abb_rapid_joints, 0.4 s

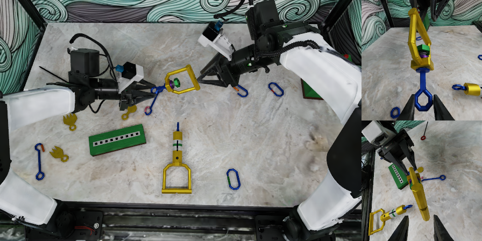R joints 16 106 88 -49 -50 -38, 369 -63 190, 2 81 -59, 91 -27 -33, 32. L joints -11 102 52 7 61 44, 356 85 131, 18 -93 -32, -98 -16 -9, 24. Camera -2 -18 698, 42 3 -91, 2 -100 -2
T_ROB_R: MoveAbsJ [16.5,106.2,88.1,-49.2,-50.2,-37.7], vmax, fine, tool0;
T_ROB_R: g_MoveTo 31.8;
T_ROB_L: MoveAbsJ [-11.0,102.1,52.2,6.9,60.8,44.3], vmax, fine, tool0;
T_ROB_L: g_MoveTo 24.5;

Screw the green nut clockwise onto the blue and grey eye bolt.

T_ROB_R: MoveAbsJ [13.2,114.3,96.3,-60.8,-59.0,-68.9], vmax, fine, tool0;
T_ROB_R: g_MoveTo 31.0;
T_ROB_L: MoveAbsJ [-10.7,102.3,52.5,6.0,59.7,44.6], vmax, fine, tool0;
T_ROB_L: g_MoveTo 0.0;
